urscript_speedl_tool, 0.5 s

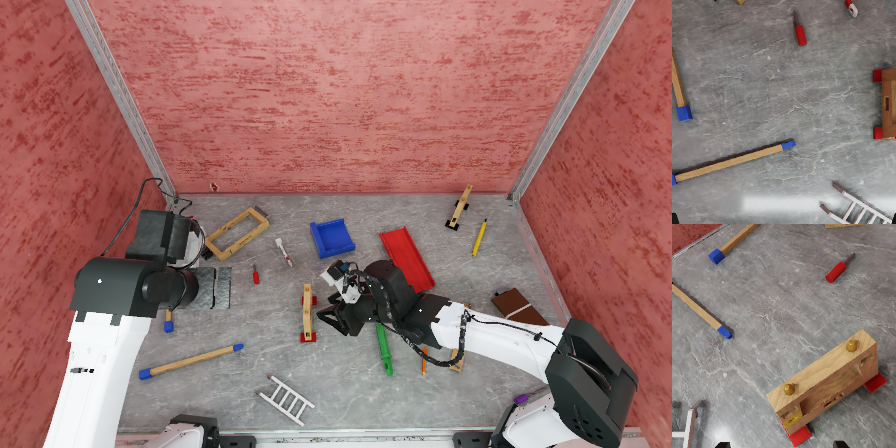R -11 725 357, -79 55 28, 47 25 85, 46. L -241 582 321, -1 89 46, 100 -1 3, 94. Camera 885, 1 77 64, 100 -1 0

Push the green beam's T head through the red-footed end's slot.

speedl(in_tool([-0.113, 0.011, -0.031, -0.51, -0.20, 0.41]), a=5) # right
rq_move(127) # right
speedl(in_tool([0.000, 0.000, 0.000, 0.00, 0.00, 0.00]), a=5) # left
rq_move(0) # left
